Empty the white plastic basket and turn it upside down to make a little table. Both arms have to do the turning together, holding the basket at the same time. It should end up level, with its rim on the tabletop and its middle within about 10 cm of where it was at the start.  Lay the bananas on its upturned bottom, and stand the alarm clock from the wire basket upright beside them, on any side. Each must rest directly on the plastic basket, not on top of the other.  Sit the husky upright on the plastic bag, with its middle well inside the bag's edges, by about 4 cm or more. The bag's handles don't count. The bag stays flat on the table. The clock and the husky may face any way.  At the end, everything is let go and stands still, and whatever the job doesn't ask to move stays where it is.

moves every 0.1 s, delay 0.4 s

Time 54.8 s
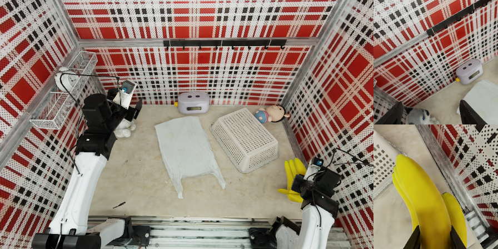C552 R622688324536575555588492454032 L445616377522512597588541475075

R502452509 L457509483491491489500
R503460508503501497490 L470510486491493491500
R502463507503501498490 L473511486492494491500
R501465505 L471512485492494490500
R502458507502501498490 L459511484492492488500
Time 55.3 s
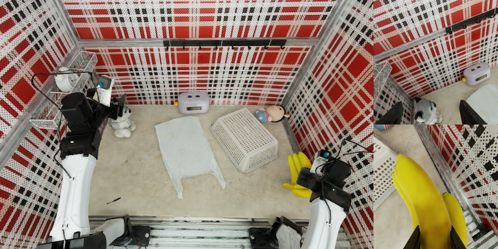C552 R622676326535576555589492455032 L429611374513511599594530485075

R502465507503501498490 L470514487492493490500
R501473505503501498490 L473513489492495489500
R501481503 L470516490491494488500
R502479503503501498490 L459514489491492487500
R503479504504501497490 L469518491491494488500
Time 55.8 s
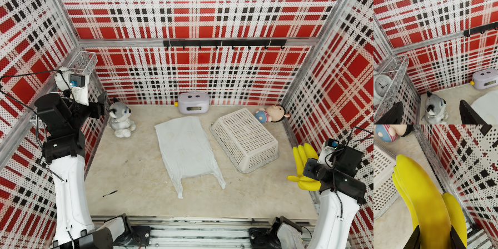C552 R622663329535576555589492455032 L415605370504508600597523495075

R503482504504501497490 L471518492492495488500
R503485504504501498490 L468518491492494486500
R502486505504501498490 L459513488493492485500
R503486505505501497490 L469516491492494487500
R503485505505501497490 L470517493492494486500
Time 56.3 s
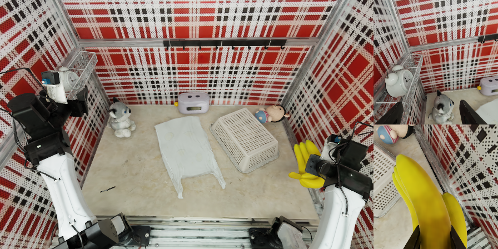C552 R622661328535577553589492454032 L404602367499506600599515500075

R503485505505500497490 L468517494493494485500
R503485505505500497490 L461515493493492485500
R503485505505500497490 L468519494493493486500
R503485505505500497490 L477521503493495487500
R503485505505500497490 L482523508493496488500
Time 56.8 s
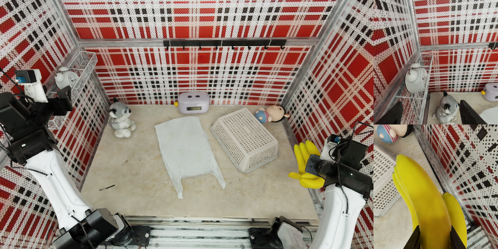C552 R622662328534578552588492454032 L391597364491505600599507508075

R503487505504500497490 L482522511493496489500
R503491504503500498490 L483524511493496490500
R502494503502500498490 L485523509493495490500
R502496503 L488522505493495492500
R502496503 L491520505493495493500
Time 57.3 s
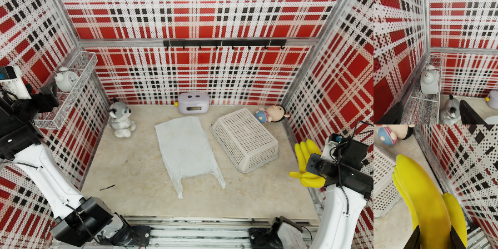C552 R622659329535577554588492454032 L381596366488505599599500513075

R502496503 L492521505493495493500
R502496503 L492523507493496493500
R502496503 L490525508493495493500
R502496503 L490525508493495493500
R502497503 L491523505493495494500
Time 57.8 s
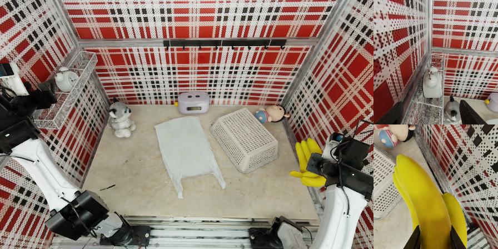C552 R622659329535576554588492454032 L379596369488506599599497513075

R501498502 L492520502494495495500
L492518500494496495500
L493518499494496495500
L493519499494496495500
L492521499493496495500
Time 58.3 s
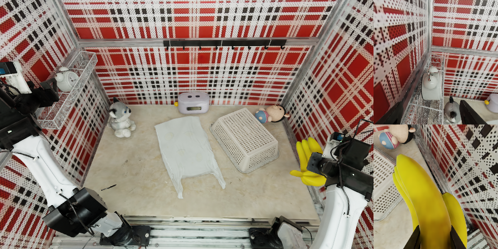C552 R623658329536575555588492454032 L378598372487507599599495513075

L492521499493495495500
L492521499493495495500
L492521499493495495500
L493521499493496495500
L493521499493496495500
L493522499493496495500
L492522499493496495500
L492522500493496495500
L492522500493496495500
L492522500493496495500
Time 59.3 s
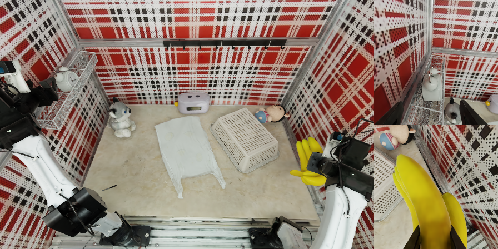C552 R623658329536575555588491454032 L378597372487507599599496513075

L492522499493495495500
L492522499493495495500
L492522499493495495500
L493522499493496495500
L493522499493496495500
L493522499493496495500
L493522499493496495500
L493522499493496495500
L493522499493496495500
R494500511 L492528509493497495500
R487499522 L491534518493498495500
R482498533 L492539526493499495500
R484497536502504501490 L491542529494499495500
R487497536502507500490 L490541528494499495500
R495497523502508500490 L491532519495498496500
R494494523503507499490 L492527517496498497500
R492494526503506499490 L493526518496498497500
R486496535503503499490 L493528522495499497500
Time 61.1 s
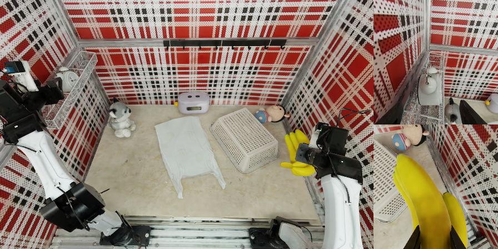C552 R614659342532577556591490460032 L378604380490509599599494510075

R491498526502503500490 L492529518494498496500
R492498525502503500490 L492525516494498496500
R490496528502502500490 L493516515496497497500
R484496536502499500490 L495511517497497498500
R489499527 L495511513497497498500
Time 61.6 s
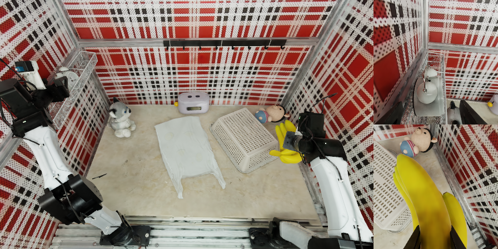C552 R607659355532576557591490461032 L377609388492510599599494508075

R490500526502499500490 L494514514496497498500
R488499528502498500490 L493515515496497497500
R483497536502496500490 L493515518496497497500
R487499528502497500490 L494516514496497497500
R487501527501497500490 L493516512496497497500
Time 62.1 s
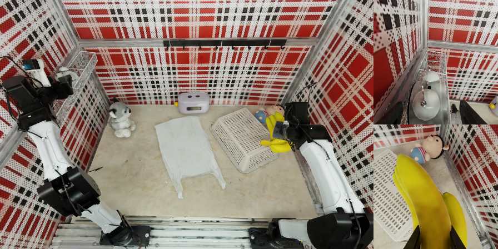C552 R602659366530576558593491463032 L376610394492510599599494508075

R486500529501496500490 L493514511496497497500
R481499538501494500490 L493515513496497497500
R485501528501495500490 L495516510495497497500
R484503527500494501490 L495517506495497497500
R483502528500493501490 L495515502495497497500
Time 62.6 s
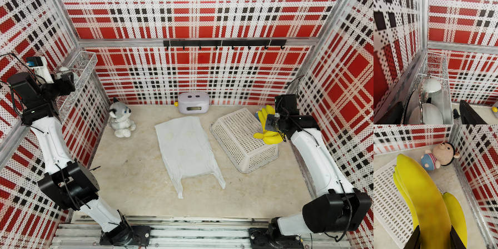C552 R595659378527575561595491469032 L376610399492509599599494508075

R479501537500492501490 L495515501495497497500
R483504527499493500490 L495515501495497497500
R482506527499493500490 L495516501495497497460
R482505528499492500490 L496516501495497497460
R478503536500491500490 L496516501495498497460
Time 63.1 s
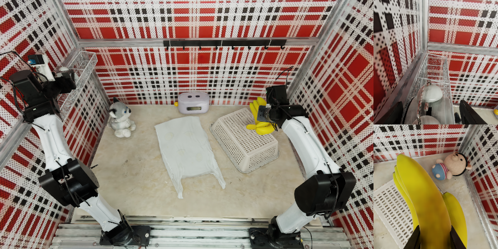C552 R589659392522573564597493476032 L376610401492509599599495509075

R483506525498493500490 L496516501495498497460
R483513523497493500490 L496516501495498497460
R483516524497493500490 L495516501495497497460
R483517527497493500490 L495516501495497497490
R486531518497494500490 L495516501495497497490
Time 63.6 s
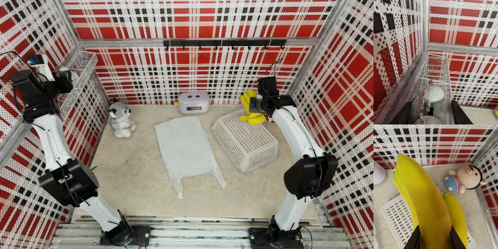C552 R581659406515572568599493485032 L375610401491508599599494509052

R492543508496495500490 L496516501495498497490
R496538501497497500490 L496516501495498497490
R498530501 L496505500498498497490
R499519503 L495494499502499498490
R499518503503499501490 L495481498506500498490
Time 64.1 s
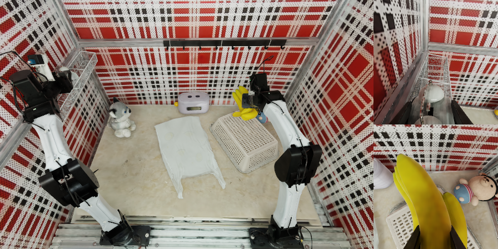C552 R576667414511573567599493491032 L375610401491508599599494509052

R499518500 L496469497510501499490
R499513500 L497456495514501501490
R499513499 L497449493516502502490
R500513496 L496446491517502502490
R500513494 L496448491517502502490
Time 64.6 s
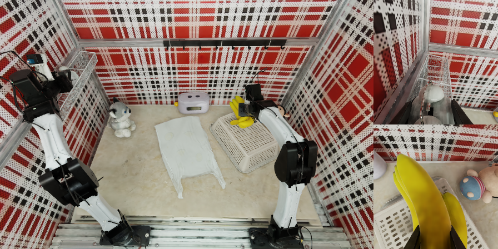C552 R576680415510575565599493492032 L375609402491507599599491509052

R501513492496499500529 L496458492515502502490
R501513491495499499529 L497466494512502501490
R501513490495499499524 L497479495508501501490
R501511491495499499500 L497487496505500500490
R501511491495499500500 L497493495
